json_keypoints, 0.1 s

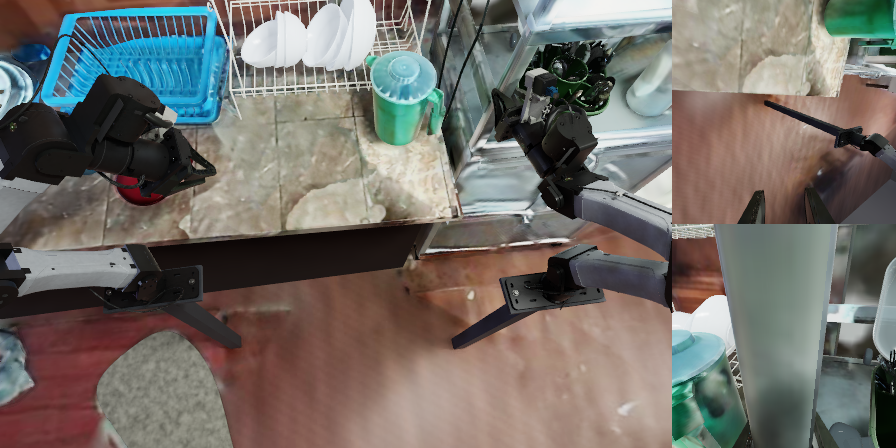R 340 -297 239, 94 35 -2, 35 -94 -1, 30. L 113 250 311, 25 -54 -81, 24 -77 59, 26. Camera -242 29 930, 39 1 -92, 0 -100 -1
{"right": {"points": [227.1, -338.7, 241.3, 331.1, -273.7, 239.0, 348.4, -320.7, 238.5]}, "left": {"points": [82.6, 314.2, 407.7, 118.1, 232.2, 324.5, 107.2, 267.4, 297.6]}}

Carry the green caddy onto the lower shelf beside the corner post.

{"right": {"points": [222.8, -342.1, 250.5, 330.1, -284.9, 253.8, 342.7, -322.2, 252.9]}, "left": {"points": [82.5, 314.4, 407.7, 118.0, 232.4, 324.4, 107.2, 267.6, 297.6]}}
